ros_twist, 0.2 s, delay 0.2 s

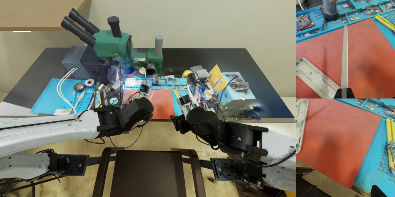R 221 -134 85, 62 36 -69, 46 -89 -5, 65. L 270 16 86, 67 -33 -66, -41 -91 5, 8. Camera 53 -2 541, 48 2 -87, 2 -100 -1

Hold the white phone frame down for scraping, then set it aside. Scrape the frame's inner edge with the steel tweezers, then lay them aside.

right_twist: {linear: {x: -0.030, y: -0.130, z: 0.018}, angular: {x: 0.01, y: -0.01, z: 0.00}}
right_gripper: {position: 0.090}
left_twist: {linear: {x: 0.035, y: -0.139, z: -0.031}, angular: {x: 0.14, y: 0.20, z: 0.24}}
left_gripper: {position: 0.000}
